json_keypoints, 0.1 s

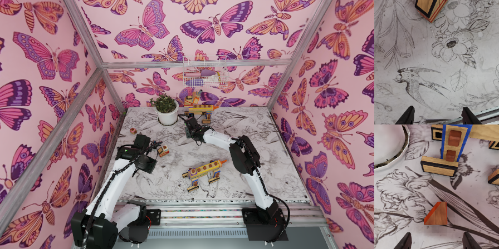R 493 35 66, 69 14 -71, 20 -98 0, 53. L 213 263 146, 26 -5 -96, -40 -91 -6, 48. Camera -121 59 908, 62 1 -79, -1 -100 -2
{"right": {"points": [410.4, 18.9, 151.6, 485.9, 70.9, 66.1, 500.1, -0.2, 66.1]}, "left": {"points": [182.4, 269.1, 261.8, 199.7, 232.2, 143.8, 227.2, 294.7, 148.2]}}

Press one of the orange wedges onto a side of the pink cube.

{"right": {"points": [412.2, 20.5, 145.5, 487.6, 73.4, 60.3, 502.1, 1.2, 60.1]}, "left": {"points": [182.4, 269.1, 261.8, 199.5, 231.9, 143.9, 227.3, 295.0, 148.2]}}
